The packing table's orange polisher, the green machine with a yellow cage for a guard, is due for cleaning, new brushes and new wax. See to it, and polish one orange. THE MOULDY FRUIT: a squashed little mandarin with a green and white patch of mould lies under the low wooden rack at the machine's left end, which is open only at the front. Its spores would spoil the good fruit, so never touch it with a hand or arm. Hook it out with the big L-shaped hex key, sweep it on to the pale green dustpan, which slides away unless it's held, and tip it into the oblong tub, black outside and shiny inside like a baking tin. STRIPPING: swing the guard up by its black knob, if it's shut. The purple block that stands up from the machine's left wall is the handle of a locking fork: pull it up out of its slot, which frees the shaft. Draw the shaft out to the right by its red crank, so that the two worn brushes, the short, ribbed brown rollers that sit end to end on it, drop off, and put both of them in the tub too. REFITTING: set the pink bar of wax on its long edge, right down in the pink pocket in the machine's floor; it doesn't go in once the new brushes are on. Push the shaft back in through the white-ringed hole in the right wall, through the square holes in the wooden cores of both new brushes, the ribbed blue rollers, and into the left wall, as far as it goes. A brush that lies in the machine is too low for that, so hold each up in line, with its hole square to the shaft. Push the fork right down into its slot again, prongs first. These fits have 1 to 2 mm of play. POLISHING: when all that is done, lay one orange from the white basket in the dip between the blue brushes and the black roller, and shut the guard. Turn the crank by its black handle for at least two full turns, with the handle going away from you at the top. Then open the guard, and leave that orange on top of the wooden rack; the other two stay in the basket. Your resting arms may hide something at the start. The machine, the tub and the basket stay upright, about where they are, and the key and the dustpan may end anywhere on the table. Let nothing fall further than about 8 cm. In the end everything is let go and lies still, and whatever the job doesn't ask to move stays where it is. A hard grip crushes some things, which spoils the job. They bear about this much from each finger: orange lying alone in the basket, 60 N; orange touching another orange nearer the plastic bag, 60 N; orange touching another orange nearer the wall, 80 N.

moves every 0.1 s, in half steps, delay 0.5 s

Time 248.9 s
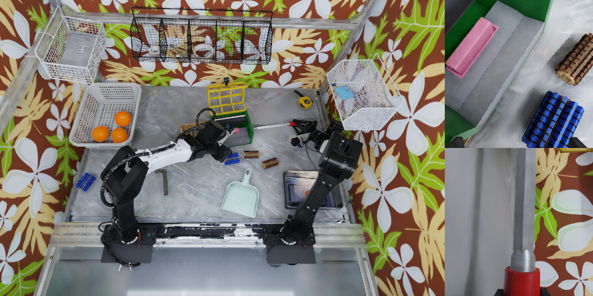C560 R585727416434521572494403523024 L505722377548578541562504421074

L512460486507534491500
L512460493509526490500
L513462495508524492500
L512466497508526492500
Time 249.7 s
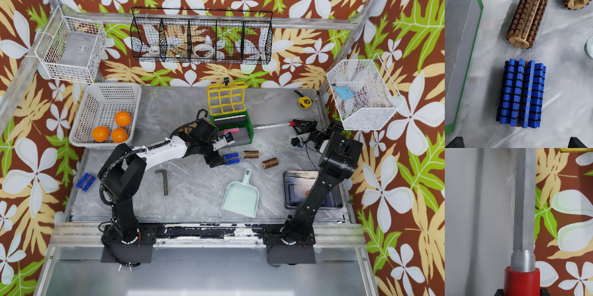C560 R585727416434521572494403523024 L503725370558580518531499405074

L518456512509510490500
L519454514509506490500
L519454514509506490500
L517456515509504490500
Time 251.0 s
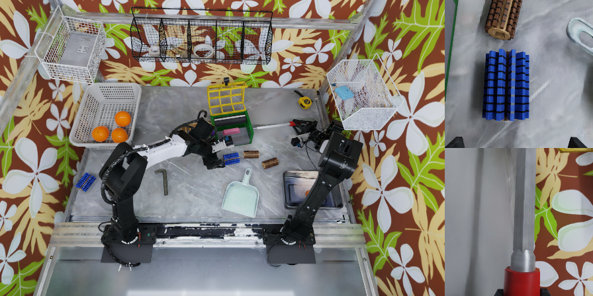C560 R585727416434521572494403523024 L502727367558581511521497402074

L517460515509504490500
L513466510507502491500
L507478506504502494500
L503482503
L503484503
L503484503
L503484503
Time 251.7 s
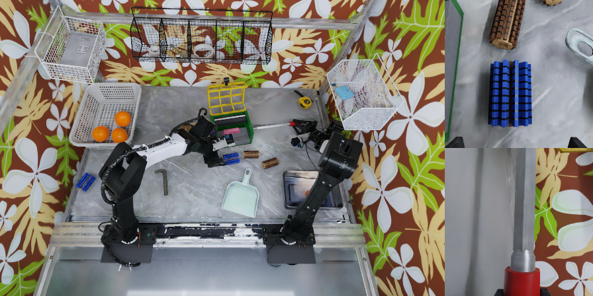C560 R585727416434521572494403523024 L504724369561579512520499402074

L503484503
L503484503
L503484503
L503486503
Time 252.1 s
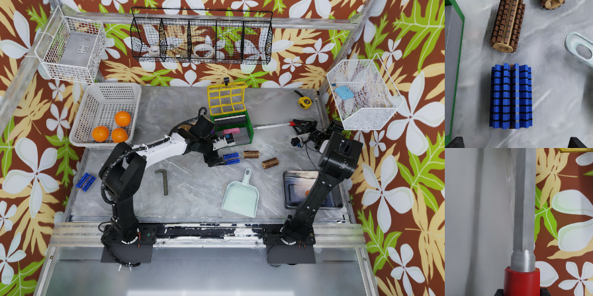C560 R585727416434521572494403523024 L504724369561578511520499402074

L501488502
L501490502
L500490500
L500490500
L508498503
L516508506503498497500
L534528514503496497495
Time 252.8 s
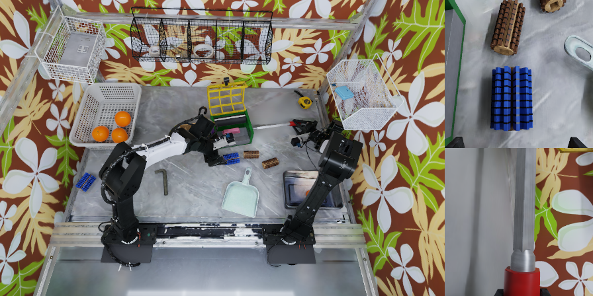C560 R585727416434521572494403523024 L505723369562578512519499402074

L546546516501496497495
L538552514
L533558506497496503500
L526550504
L525546507
L521546504
L516544502
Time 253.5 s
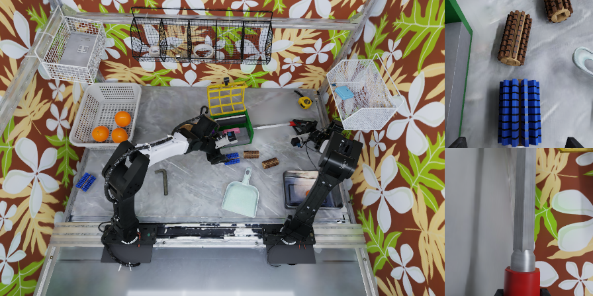C560 R585727416434521572494403523024 L509726372564576513520500402070

L513540501
L513540499
L510540498
L509542496498496505500
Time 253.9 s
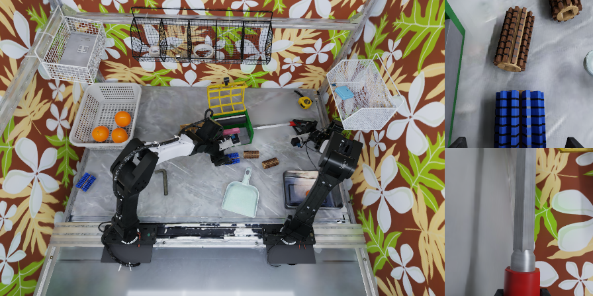C560 R585727416434521572494403523024 L512731373564576513520500402070

L508542494498496505500
L507538495498496505500
L506534493498496505500
L503532492498496505500
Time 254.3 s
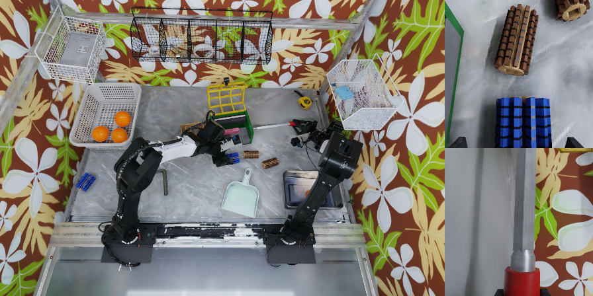C560 R585727416434521572494403523024 L513734373564575514520501402070

L501532491496498506500
L501532491496498506500
L500534489496498506500
L500534489496498506500
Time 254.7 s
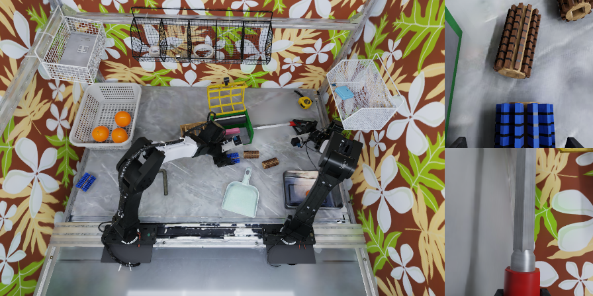C560 R585727416434521572494403523024 L514735374565575514521501402070

L500532489496498506500
L498534490497498508500
L498534490495498509500
L498534490494498507500
L498534490494498507500
L500532489497498508500
L500532489496498506500
L498532490496498506500
L498532490496498506500
L500532489496498506500
L500532489496498506500
L500532489497498508500
L498532490497498508500
L500532489496498506500
L500532489496498506500
L498532490496498506500
L498532490496498506500
L500532489494498507500
L498540486495498509500
L498548484494496511500
L499552481492496512500
L497550482492496512500
L496546484494496511500
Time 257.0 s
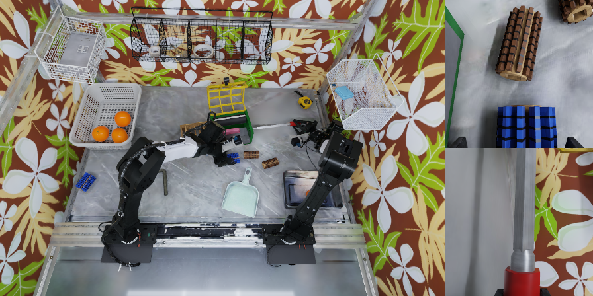C560 R585727416434521572494403523024 L514735374565575515521502402070

L495538487495496509500
L496526491496498506500
L498514494497498503500
L498516494
L498516494
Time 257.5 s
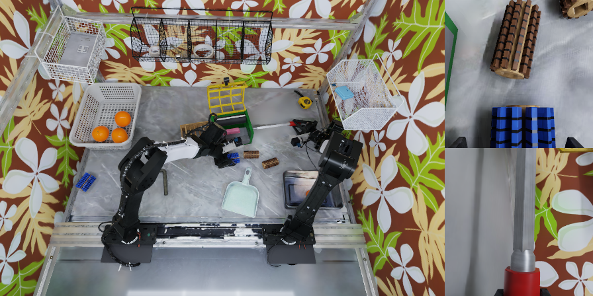C560 R585727416434521572494403523024 L514737373564576514521501402070

L499516492
L499516492
L499516492
L499516492
L499516492
L498516494
L498516494
L498516494
L498516494
L498516494
L498514494
L498514494
L496510495
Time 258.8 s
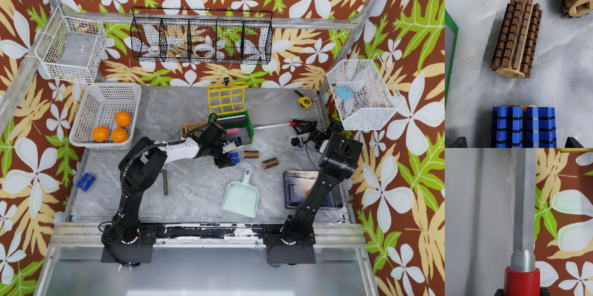C560 R585727416434521572494403523024 L514737374564576515522501402070

L497510497
L497508497
L497508497
L497508497
L496508495
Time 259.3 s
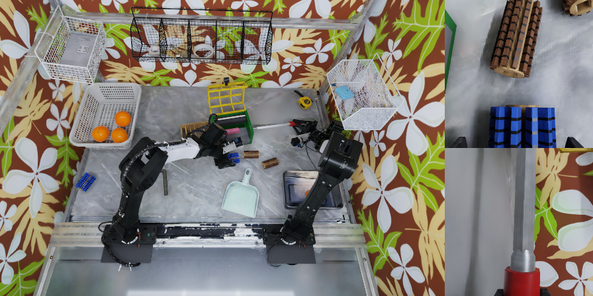C560 R585727416434521572494403523024 L515738373563576515522501402070

L497508497
L497508497
L497508497
L497508497
L497508497
L497508497
L498506496
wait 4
L500498500500500500460
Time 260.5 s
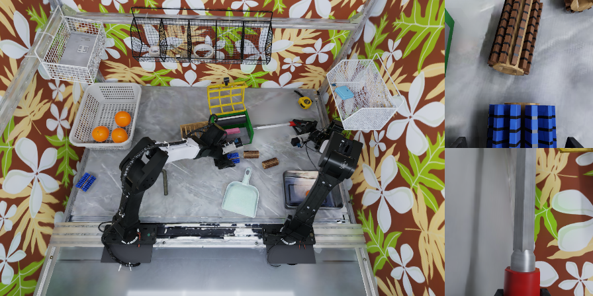C560 R585727416434521572494403523024 L514739373562577514522500402070

L500498500500500500460
L500498500500500500460
L500498500500500500460
L500498500500500500460
L500498500500500500460
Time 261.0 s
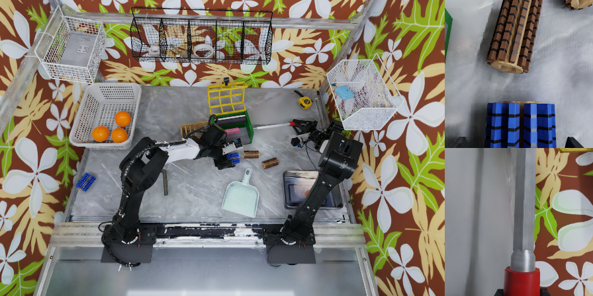C560 R585727416434521572494403523024 L514739373562577514522500402051

L500482500
L500466500
L501438508502500499490
L504408516
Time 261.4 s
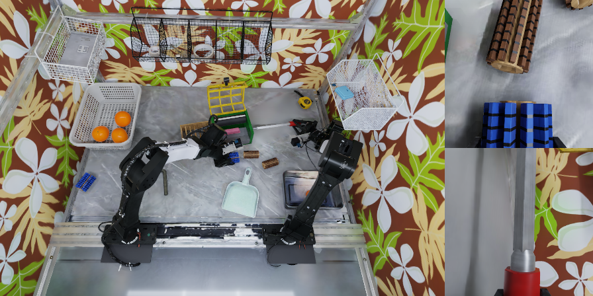C560 R585727416434521572494403523024 L514739373562577514522500402048

L506394519506502498490
R497500499 L512386545514502496490
R494500500 L511390563518502497490
R491500499 L512398575522504500490
R491500499 L501432560516502502490
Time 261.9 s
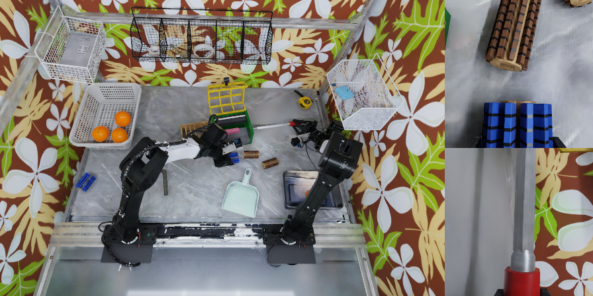C560 R585727416434521572494403523024 L514738372560579512522498402048

R489500500 L493466561511502506490
R491500499 L488490555506502508490
R491498499 L495486561507502506490
R491498499 L494476554510502502490
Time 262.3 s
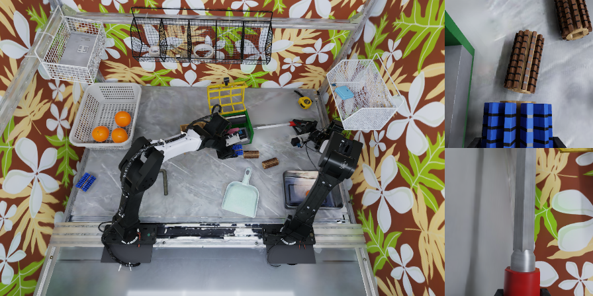C560 R585727416434521572494403523024 L518722379563576517521504402048

R493498499 L496476547509502501490
R494498500 L495482541507502501490
R496498500 L496488538
R496496500 L493492535
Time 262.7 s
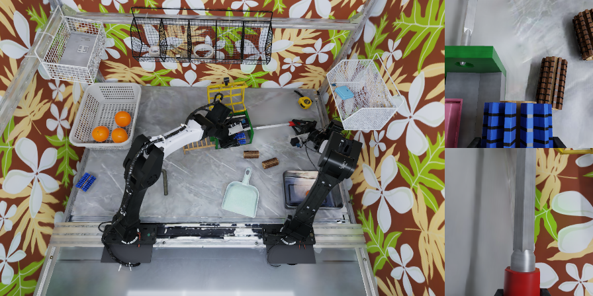C560 R584727416434521572495403523024 L519719388561577519520508402047

R496496500 L492490534
R496496500 L493486531
R496496500 L495484530
R496496500 L495484530
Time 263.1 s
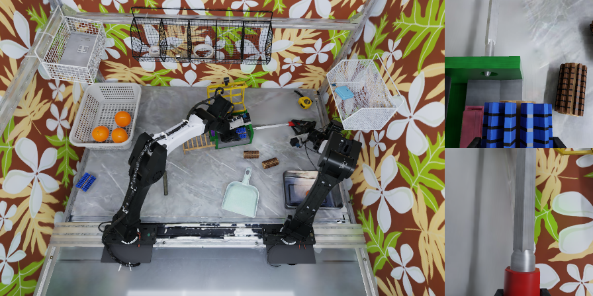C560 R584727416434521572495403523024 L520718393561577521520511403047

R496496500 L496486528
R500494500 L494486522
R503494501 L494484516
R503494503 L495482513
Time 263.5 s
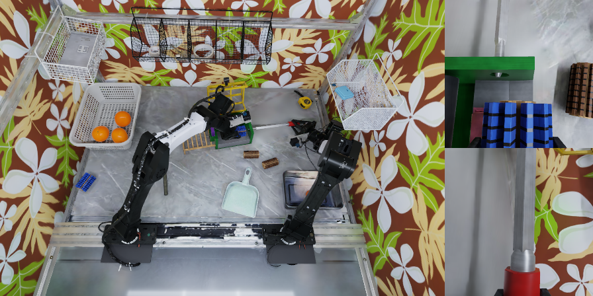C560 R584728416434521572495403524024 L520719396560578521520511403047

R503494503 L495482515
R503494503 L495480515505502496490
R503494503 L495480515505502496490
R503494503 L495480515505502496490
